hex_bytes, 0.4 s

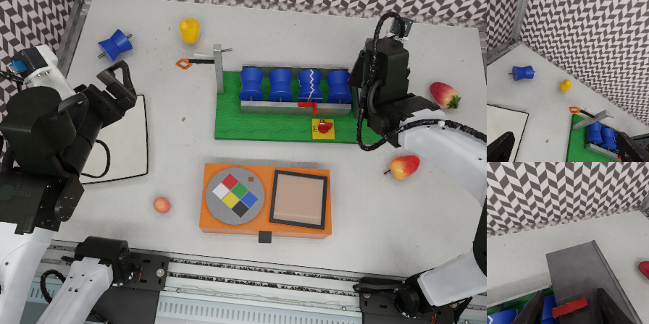R 296 631 460, 28 47 84, 95 0 -32, 50. L -228 506 324, 6 34 94, 84 -52 14, 92. Camera 799, 1 94 33, 100 -1 0

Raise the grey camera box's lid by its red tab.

8057FB802800800800E55800800800800800800000
